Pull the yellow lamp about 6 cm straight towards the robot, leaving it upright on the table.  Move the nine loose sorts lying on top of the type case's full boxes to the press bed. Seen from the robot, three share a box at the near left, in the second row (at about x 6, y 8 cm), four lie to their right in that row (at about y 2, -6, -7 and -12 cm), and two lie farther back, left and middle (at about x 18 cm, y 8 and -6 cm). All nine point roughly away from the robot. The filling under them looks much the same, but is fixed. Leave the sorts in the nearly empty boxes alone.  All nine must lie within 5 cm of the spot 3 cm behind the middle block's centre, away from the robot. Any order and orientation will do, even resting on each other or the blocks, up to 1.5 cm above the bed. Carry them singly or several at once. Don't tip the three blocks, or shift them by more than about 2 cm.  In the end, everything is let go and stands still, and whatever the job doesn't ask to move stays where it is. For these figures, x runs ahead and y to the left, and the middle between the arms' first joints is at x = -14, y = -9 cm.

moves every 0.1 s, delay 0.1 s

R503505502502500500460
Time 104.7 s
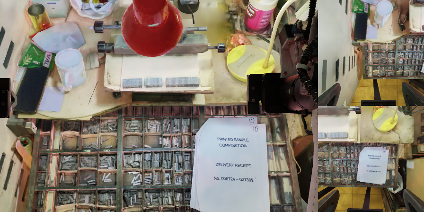C560 R560632330498588548600501503094 L421633330499590545600500502094

R505511504503500500460
R511524511509501499475
R515528516517501498495
R519528523526500497500
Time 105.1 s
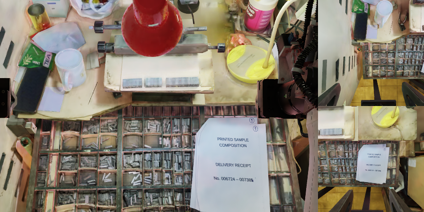C560 R563643331499589546600502500051 L421633330499590545600500502094

R520522532533500496500
R521517540537499495500
R520513544539499494500
R520507547540498494500
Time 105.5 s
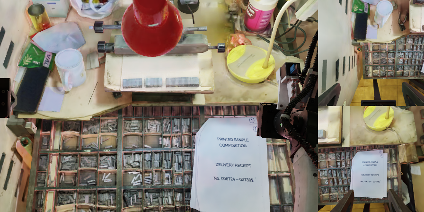C560 R568662335501578563600502496051 L421633330499590545600500502094

R520502548541499493500
R521497551542499493500
R522496553542500493500
R524499558542501494500
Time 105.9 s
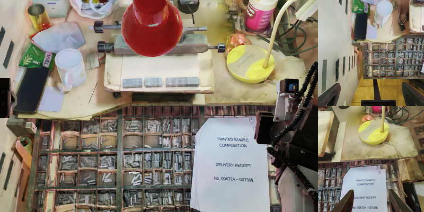C560 R573676344504559581600500495051 L421633330499590545600500502094

R524500561542501494500
R525495569538501493500
R527494577535501493500
R523489577529500494500
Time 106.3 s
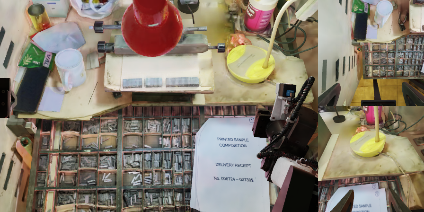C560 R579692359506544590600502492051 L421633330499590545600500502094

R521475576526500493500
R515459566524500493500
R510465555518500494500
R506480537511501497500
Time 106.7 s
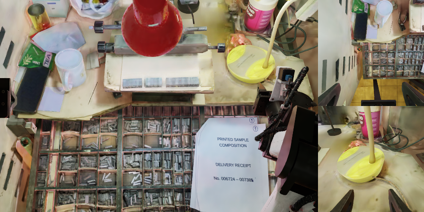C560 R584691380506528596600499494051 L421633330499590545600500502094

R504490526507501499500
R503492516505501500500
R503490511505501500500
R502489508505501500500
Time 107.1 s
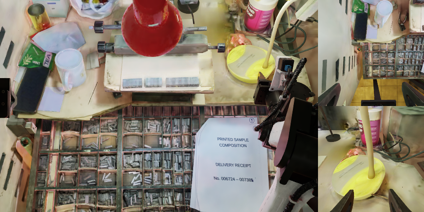C560 R585691385506526596600499494051 L421633330499590545600500502094

R501489508505501500500
R501489508505501499500
R501489508505501499500
R501489508505501499500
R501489508505501499500
R501489508505501499500
R501489508505501499500
R501491507504501500500
R501494504503501500500
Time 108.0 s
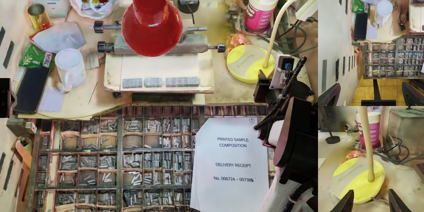C560 R585689386507524597600498493051 L421633330499590544600500502094

R501497502
hold
hold
hold
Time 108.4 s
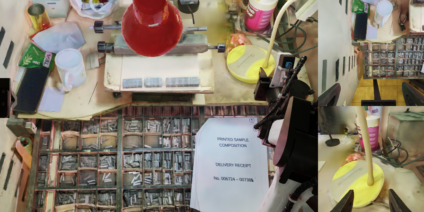C560 R585689386508523597600499492051 L421633330499590544600500502094

R500501505
R501501508
R502503518
R503505524
R503507526
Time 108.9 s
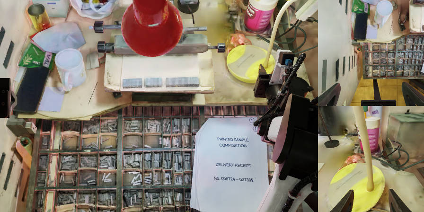C560 R586688392508520598600498492051 L421633330499590544600500502094

R503511523
R502512515496500501500
R502514510495500502500
R501514503495500502460
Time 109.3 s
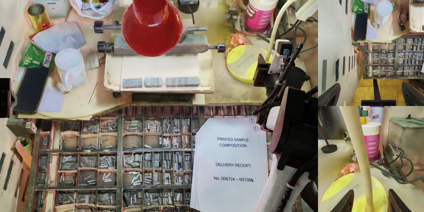C560 R586688399508518598600497493051 L421633330499590544600500502094

R500513500495500502460
R499513498495500502469
R501512498495501502487
R501512497495501502488
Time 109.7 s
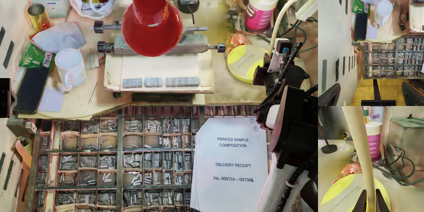C560 R586688400507518598600497493014 L421633330499590544600500502094

R501512497495501502488
R501512493495501502490
R501512489495501502490
R501512481495501502490
R501512473495501502490
R500512466494500502490
R498512463493499502490
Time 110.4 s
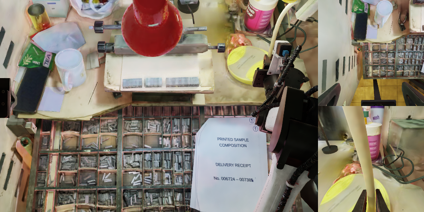C560 R585688396508516598600498493014 L421633330499590544600500502094

R500511463493500502490
R502511464493500502490
R502511469493500502490
R503510474494499502490
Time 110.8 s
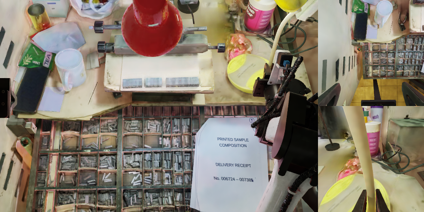C560 R585688389508517598600497492014 L421633330499590544600500502094

R502510480494499502490
R502510483494500502490
R502510485493500502490
R502510486493500502490
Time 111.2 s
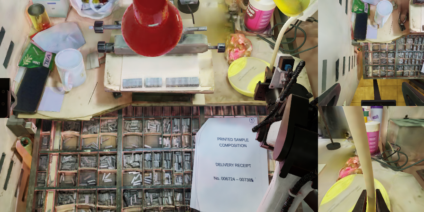C560 R585688387508516598600498493014 L421633330499590544600500502094

R502510486493500502490
R502510486493500502490
R502510486493500502490
R502510486493500502490
R502510486493500502490
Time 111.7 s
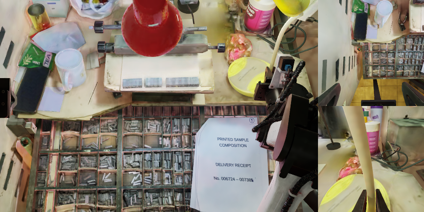C560 R585688387508517598600498493014 L421633330499590544600500502094

R502510489494500502490
R501510493494500502490
R500510496495500501490
R500510497495500501490
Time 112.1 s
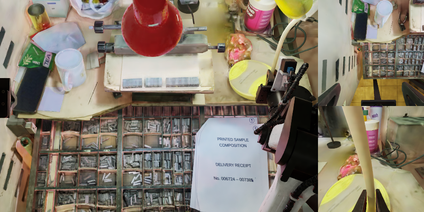C560 R586688385507518598600498493014 L421633330499590544600500502094

R500510497495500501490
R500510497495500501490
R500510497495500501490
R500510497496500501490
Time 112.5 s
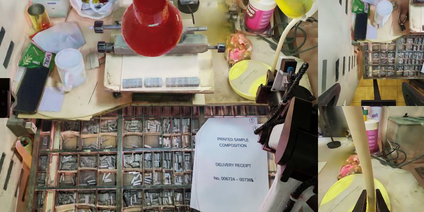C560 R586688385507518598600498493014 L421633330499590544600500502094

R500510497496500501490
R500510497496500501490
R500510497496500501490
R500510497496500501490
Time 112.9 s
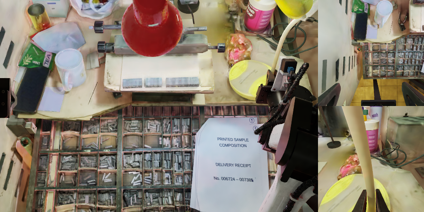C560 R586688385507518598600498493014 L421633330499590544600500502094

R500510497496500501490
R500510497496501501490
R500510497496501501490
R500509497496500501490
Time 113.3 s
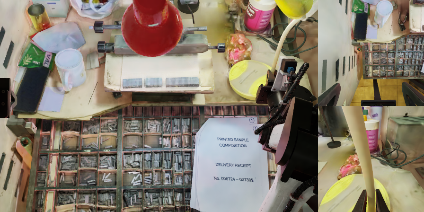C560 R586688384507518598600498493014 L421633330499590544600500502094

R499510497496500501490
R499510497496500501524
R499510497496500501524
R499508498497500501519
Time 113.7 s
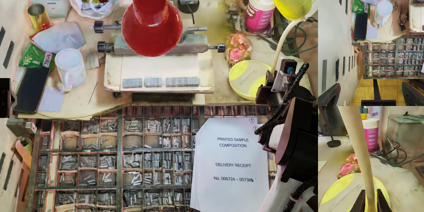C560 R586692383507524597600500493036 L421633330499590544600500502094

R500495503
R500489505504500497500
R500487506505500497500
R499486499505500497500
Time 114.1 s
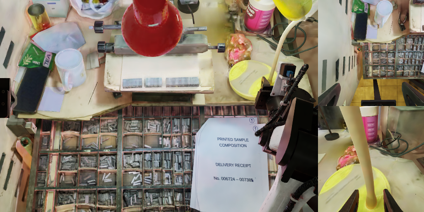C560 R586694382507527596600501493036 L421633330499590544600500502094

R498485493505500497500
R496483477505499497500
R494480466506499497500
R487477451505499496500
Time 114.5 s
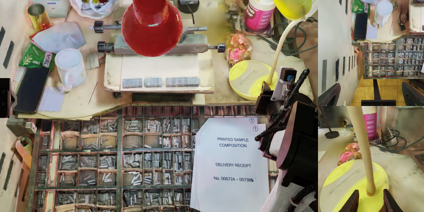C560 R585695374508530595600502491036 L421633330499590544600500502094

R480473444506497495500
R469472443501495494500
R464472446497494493500
R456480452491493494486
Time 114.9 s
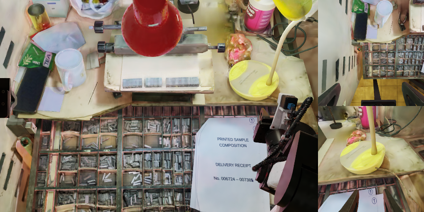C560 R579691351509535593599501490036 L421633330499590544600500502094

R451497453484493496486
R446516457476494498492
R447529458471497499500
R450536460468499499500
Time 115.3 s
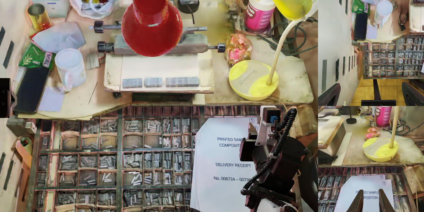C560 R561685338501545589600496501023 L421633330499590544600500502094

R454538461466502499500
R457533466467504498500
R459521474472506497500
R461513482476507497500
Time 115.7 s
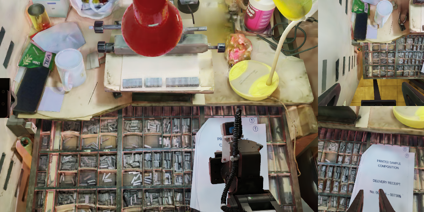C560 R542697325496573568599495512023 L421633330499590544600500502094

R460514485478509497500
R458518486478509497500
R454520487480508497500
R451523489481508498500
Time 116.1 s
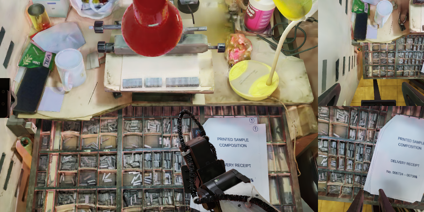C560 R528704316500590543599492515023 L421633330499590544600500502094

R446529489482507499500
R447539488483506500500
R446546487483505501500
R454549490488505503500
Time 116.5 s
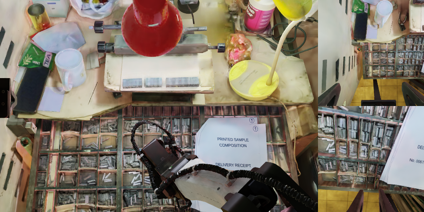C560 R515716310508597521598489516023 L421633330499590544600500502094

R457549495494505505500
R465543501500504507500
R469538505503503507500
R473528509505503507500
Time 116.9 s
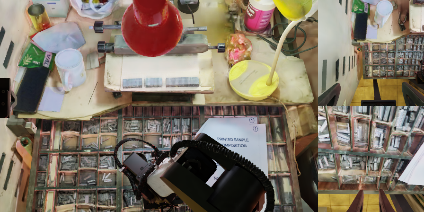C560 R509731306509599512598489514023 L421633330499590544600500502094

R477521510505502506500
R480513509504501506500
R483509508503501505500
R485506506503500504500
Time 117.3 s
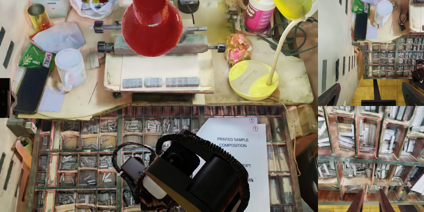C560 R506735307506599515599492513023 L421633330499590544600500502094

R487506505502500503500
R489506504
R489506503
R490506502
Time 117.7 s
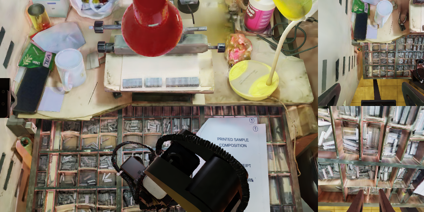C560 R506735308505599515599493513023 L421633330499590544600500502094

R490506502
R490506502
R490506502
R490506502
R490505503
R492502503
R494500503
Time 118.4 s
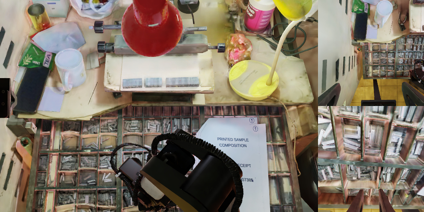C560 R504737307505599515599493513023 L421633330499590544600500502094

R497500502
R497500501
R498500501
R498500501
R498500501
R498500501
R498500501
R498500501
R498500501
hold
